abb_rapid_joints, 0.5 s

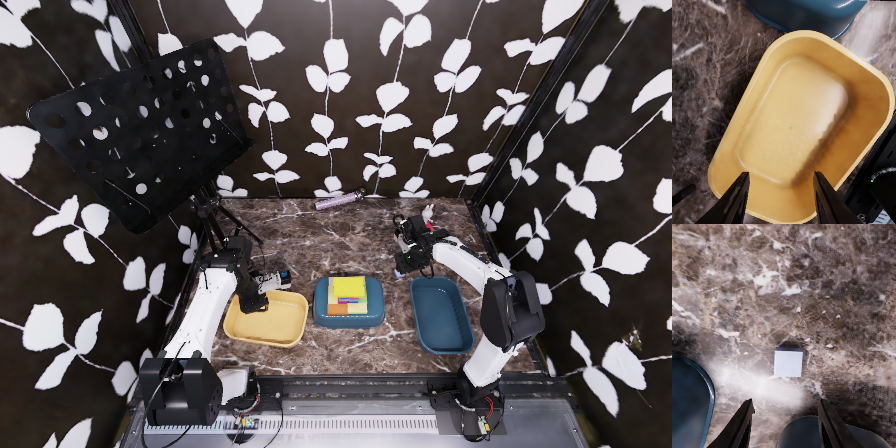R joints 19 103 76 -48 0 2, 365 -180 78, 24 9 -97, 29 -96 -2, 47. L joints 1 73 62 -73 11 70, 219 273 135, 7 -19 -98, -94 -34 -1, 50. Camera -101 71 899, 62 -2 -78, -1 -100 2
T_ROB_R: MoveAbsJ [18.9,102.8,76.1,-48.5,-0.1,1.7], vmax, fine, tool0;
T_ROB_R: g_MoveTo 47.2;
T_ROB_L: MoveAbsJ [0.6,72.9,62.4,-73.4,10.7,69.8], vmax, fine, tool0;
T_ROB_L: g_MoveTo 50.4;

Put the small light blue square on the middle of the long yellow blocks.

T_ROB_R: MoveAbsJ [18.5,103.3,73.6,-42.7,0.6,2.9], vmax, fine, tool0;
T_ROB_R: g_MoveTo 47.0;
T_ROB_L: g_MoveTo 49.9;
